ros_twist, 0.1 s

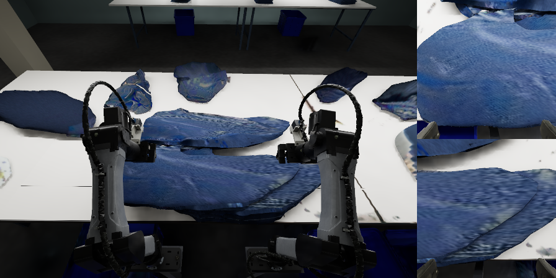R 274 -273 315, 47 0 -88, 0 -100 1, 93. L 270 272 315, 45 -2 -89, 1 -100 2, 93. Camera -118 34 850, 66 -1 -75, 1 -100 1

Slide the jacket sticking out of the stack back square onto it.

right_twist: {linear: {x: 0.044, y: -0.003, z: -0.016}, angular: {x: -0.01, y: -0.08, z: -0.07}}
right_gripper: {position: 0.093}
left_twist: {linear: {x: 0.049, y: 0.014, z: -0.013}, angular: {x: -0.01, y: -0.08, z: 0.00}}
left_gripper: {position: 0.093}
